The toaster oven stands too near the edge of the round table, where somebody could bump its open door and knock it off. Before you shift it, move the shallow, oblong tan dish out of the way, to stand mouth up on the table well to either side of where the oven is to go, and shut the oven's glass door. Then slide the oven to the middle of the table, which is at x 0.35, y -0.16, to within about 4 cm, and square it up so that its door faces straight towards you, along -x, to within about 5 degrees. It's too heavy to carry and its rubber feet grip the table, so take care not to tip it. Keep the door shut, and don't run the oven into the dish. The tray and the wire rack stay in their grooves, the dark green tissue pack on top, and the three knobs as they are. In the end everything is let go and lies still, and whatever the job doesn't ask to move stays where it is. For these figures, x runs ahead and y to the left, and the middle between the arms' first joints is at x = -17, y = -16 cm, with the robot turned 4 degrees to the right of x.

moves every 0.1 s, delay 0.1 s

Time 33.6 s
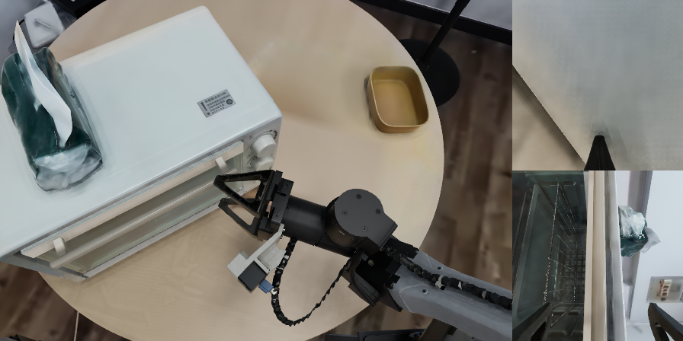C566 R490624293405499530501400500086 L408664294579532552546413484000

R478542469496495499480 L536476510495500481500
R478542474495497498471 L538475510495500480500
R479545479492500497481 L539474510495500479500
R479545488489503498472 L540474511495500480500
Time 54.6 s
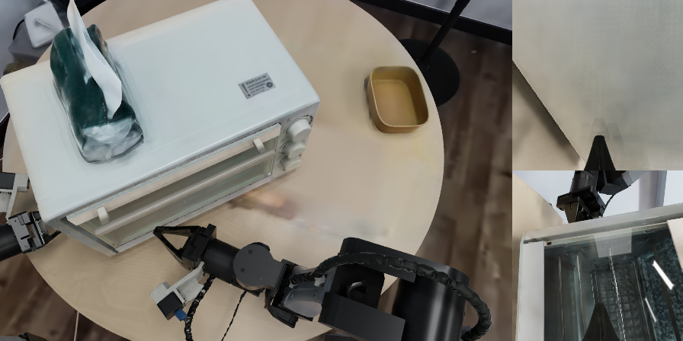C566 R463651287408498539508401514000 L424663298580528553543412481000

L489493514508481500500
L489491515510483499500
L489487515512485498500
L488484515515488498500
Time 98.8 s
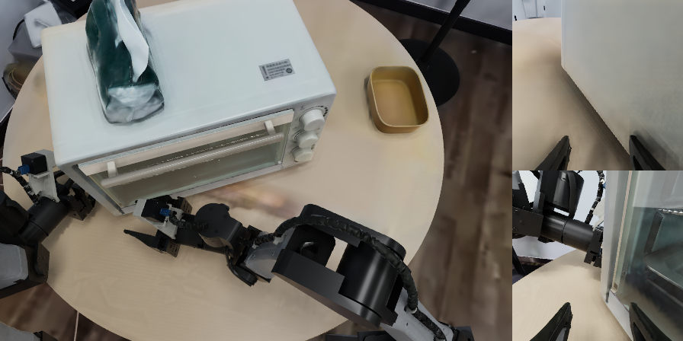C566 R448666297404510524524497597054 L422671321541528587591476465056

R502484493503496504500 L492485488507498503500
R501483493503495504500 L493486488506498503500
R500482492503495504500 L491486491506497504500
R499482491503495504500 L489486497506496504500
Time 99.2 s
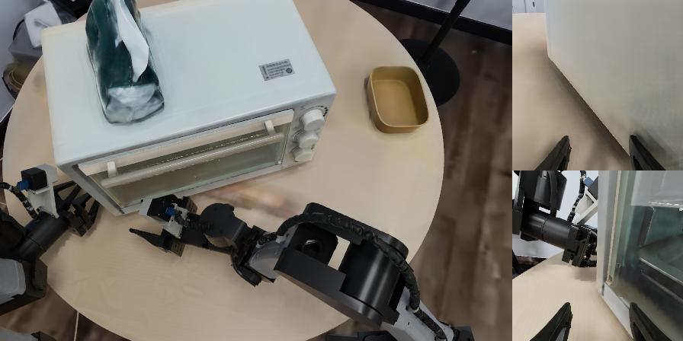C566 R449666297404510525525497597054 L424671316544527586589475462056

R499482492503495504500 L490489498505496503500
R498482491503495504500 L490491499505495503500
R498483491503495504500 L491491498505495503500
R498482491503495504500 L491491498505496503500
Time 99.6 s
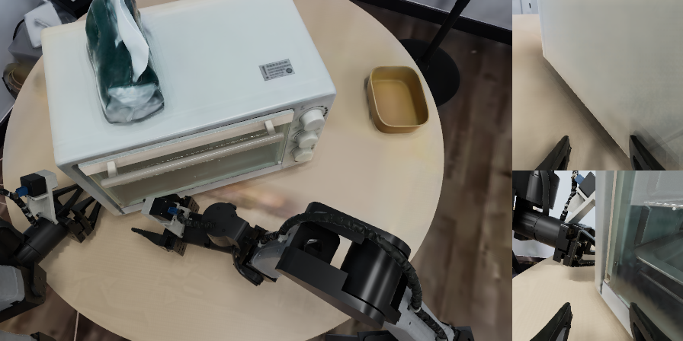C566 R450666298404510526525497597054 L425670313546526585588475460056

R497482491503495504500 L491491500504496503500
R496483491503494504500 L492491501504496503500
R496482491503494504500 L494491502504496503500
R496482491503494504500 L493492503504496503500
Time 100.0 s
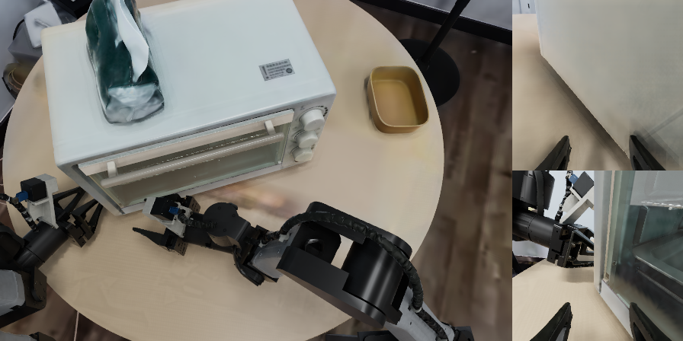C566 R451666298404510525525497597054 L426670311546526585588475459056

R496483491503495504500 L493492504504496503500
R496487491503496504500 L493492504504496503500
R497495492502497502500 L493492504504496503500
R498502493 L493492505504496503500
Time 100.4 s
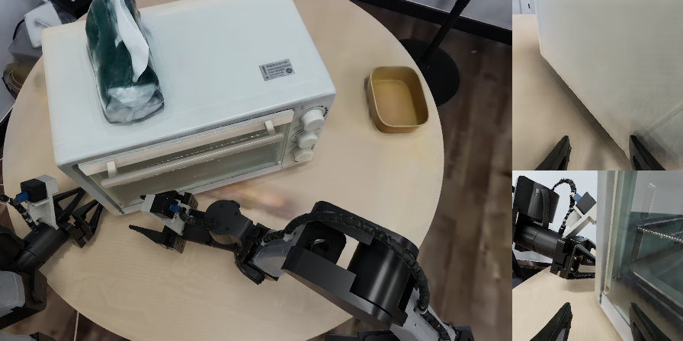C566 R450660298403505524524496597054 L426670311546526585588475460056

R498505494 L493492505504496503500
R499506496 L492492505504496503500
R499506497 L493493505503496502500
R500506499 L493493505503496502500
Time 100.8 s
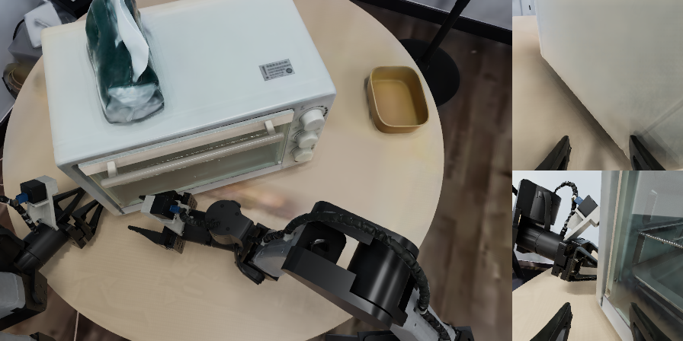C566 R450660297403504523523495597054 L426670311546525585588477459056

R500506499 L493496505502497501500
R500506499 L493498504501497501500
R500506499 L494500503500497500500
R500506499 L494501503499497500500
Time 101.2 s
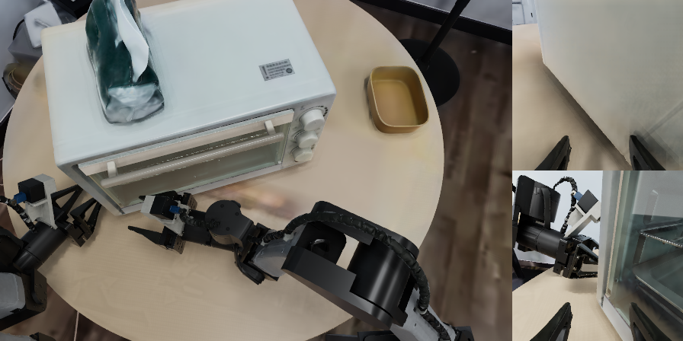C566 R450660297403504523523495597054 L426668311545523586589479459056

R500505499 L494502502499497500500
R500505499 L495502502499497500500
R500505499 L495502502
R500505499 L497502501
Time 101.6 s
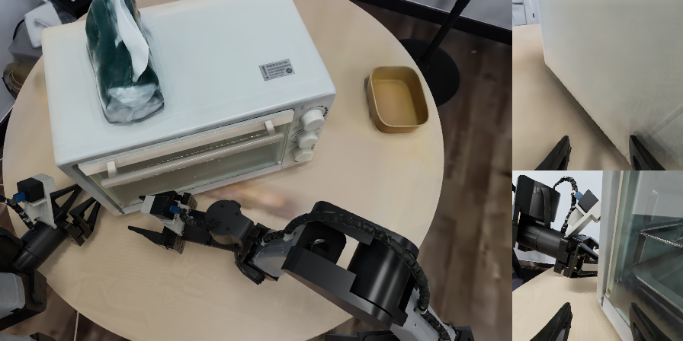C566 R450660297403504523523495597054 L425668312544523587589479460056

R500505499 L498502501
R500505500 L499502500
R500505500 L500502500
R500505500 L500502499
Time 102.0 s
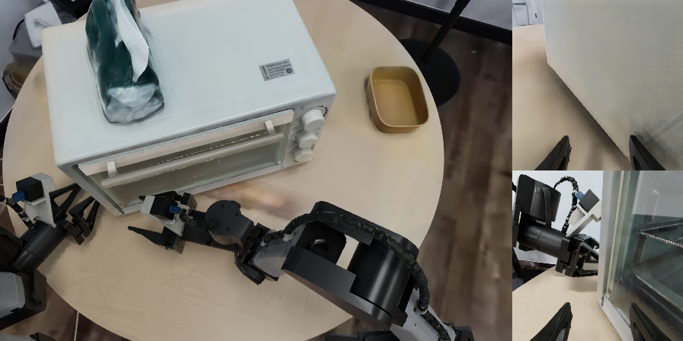C566 R450660297403505523523495597054 L425668312543523587590480461056

R500504500 L500502499
R500504500
R500502500
hold
hold
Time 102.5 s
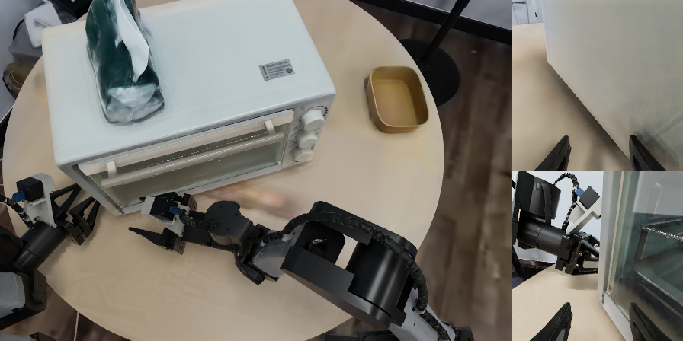C566 R450661297403506523523495597054 L425668312543524587590479461056

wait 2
R500498500 L503500500
R500497500 L506499501
R500497500 L508497501501501500500
R500497500 L510496501502503500500
R500497500 L514491501504506500500
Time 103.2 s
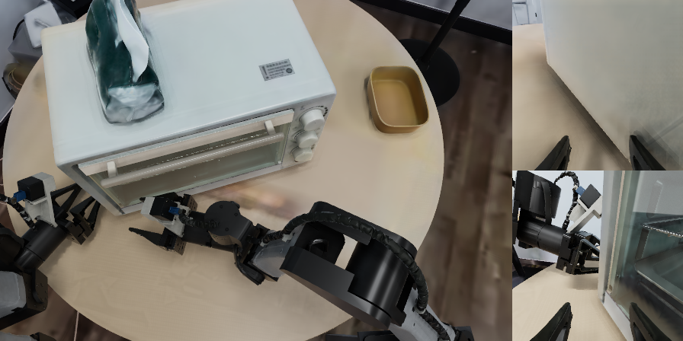C566 R450661297403506523522495597054 L425668313543523587590479461056

R500496500 L520488501506510500500
R500497500 L526484501507513500500
R500496500 L533480501509517499500
R500496500 L538477500510521499500
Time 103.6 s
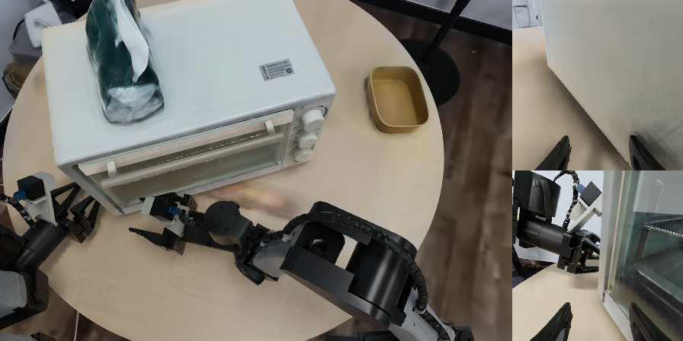C566 R450662297403506523522495597054 L425667313542522588590481462056

R500497500 L543474499512524499500
R500496500 L547473497512526499500
R500496500 L551473494512528499500
R500496501 L553472494512529498500
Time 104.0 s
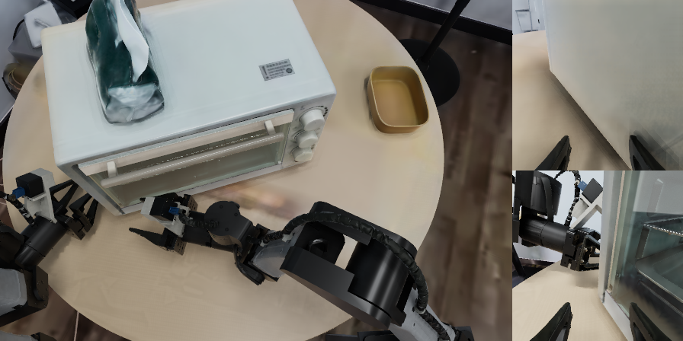C566 R450662297403506523522495597054 L425666314542521588591482462055

R500496502 L555471494513531498500
R500496503 L556472495512531498500
R501496504 L556473494512531498500
R501496504 L557474494511531498500
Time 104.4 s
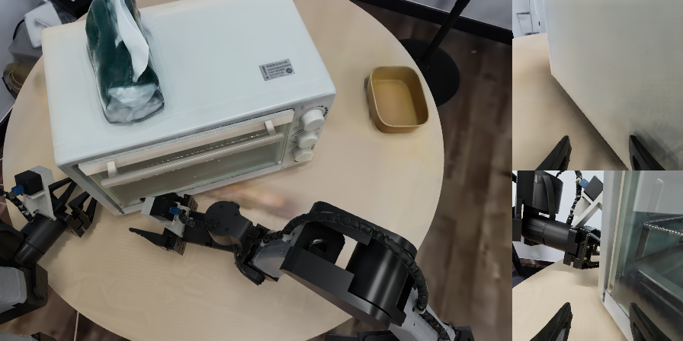C566 R450662297403507523522495597054 L424665316542520589591483461055

R501496505 L558476493510531498500
R500500500 L500500500500500500500
L500500500500500500500
L502501493
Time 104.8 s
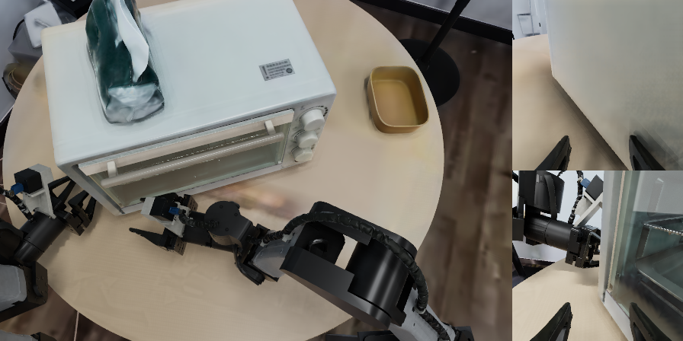C566 R450662297403507523522495597054 L424665316541520589591483461055

L504500493
R499500504 L506501495498506498500
R497500508500500500500 L508501498496510497500
R498499512500501500500 L510499499497510497500
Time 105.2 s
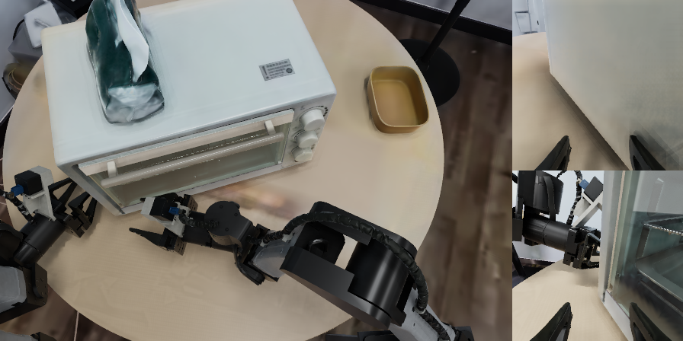C566 R450662297403507523522495597054 L424666315543521588590481460056

R498498514500502501500 L512496499499510498500
R499499515500503501500 L520494496502512499500
R502499518500505500500 L527491495503515499500
R503498523501507501500 L536486494505520499500
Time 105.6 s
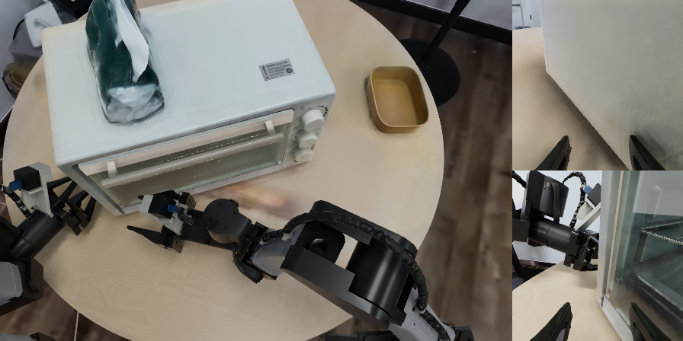C566 R449660297403505523522495597054 L424666316546521586588478458056

R505497528501510501500 L545483492507524498500
R506495532501511501500 L550481491508527497500
R507494535501513502500 L555478489509530497500
R507494537501513502500 L555479492509530497500
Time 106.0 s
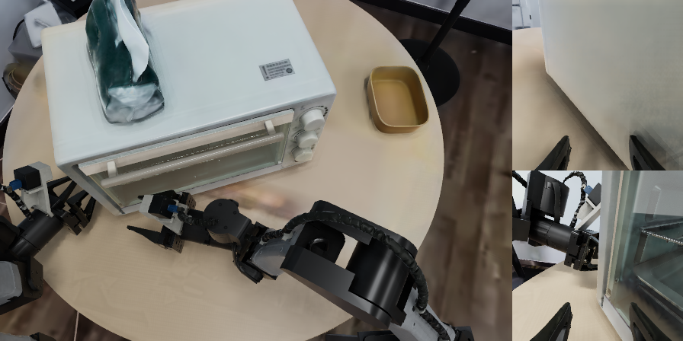C566 R449660297403505523522495597054 L424666316547522586588479457055

R506494539501514502500 L555479494509531497500
R506494540501514502500 L555480495509531497500
R506494542501515502500 L556481493508531497500
R500500500500500500500 L500500500500500500500
L500500500500500500500
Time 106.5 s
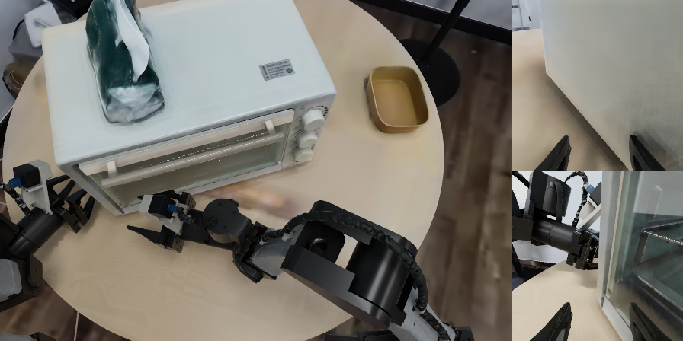C566 R449660297403505523522495597054 L424665318547521586588479457055

R501500502 L503500493
R501500504 L505500493
R504502503 L503501490501504500500
R506503500499500499500 L501499490503506500500
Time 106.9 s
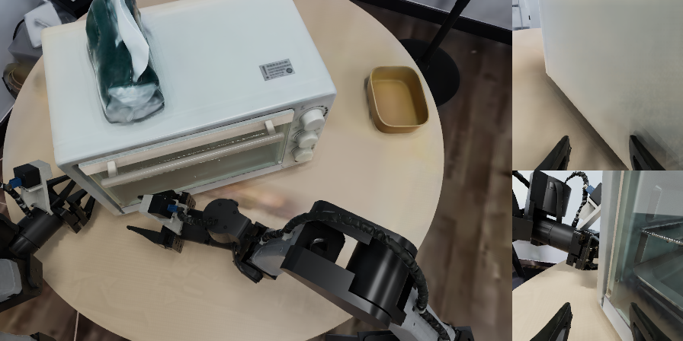C566 R449661297403506523522495597054 L424666317548521585588478457056

R510503500 L503501486502510499500
R512499502 L507505484501513498500
R510494504 L510504486501512498500
R508488504502500503500 L511505487500512497500
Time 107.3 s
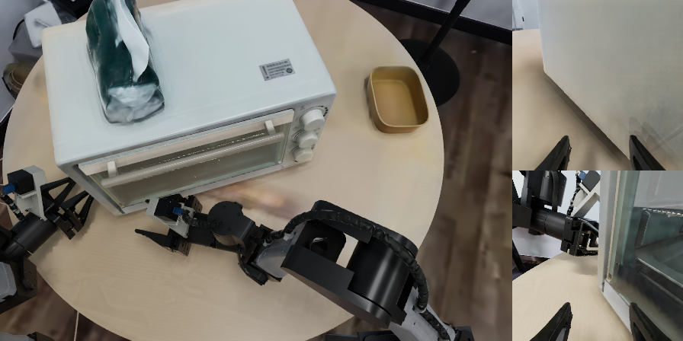C566 R453666297403511523523497597054 L423666314553519582584477451056

R505484502502499504500 L512504489500511498500
R505483501503498504500 L511504489500511498500
R505482502503499505500 L510504490500510498500
R504482503503499505500 L511504491499509497500
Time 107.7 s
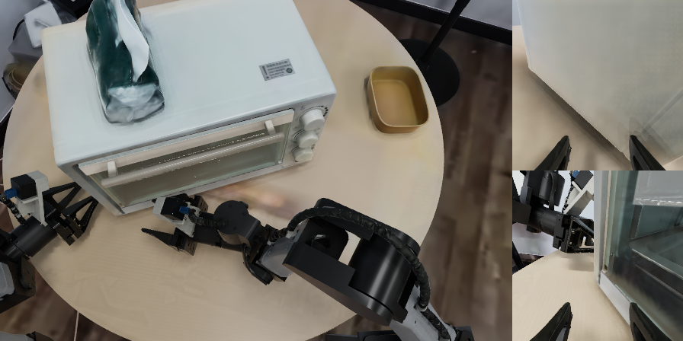C566 R455666298403511524523497597054 L426667311560518578579476444056

R503482502502499504500 L512504491499509497500
R502482502502498504500 L511503493499507498500
R501483501502499504500 L508502495500506498500
R500484501502499504500 L507502496500504499500
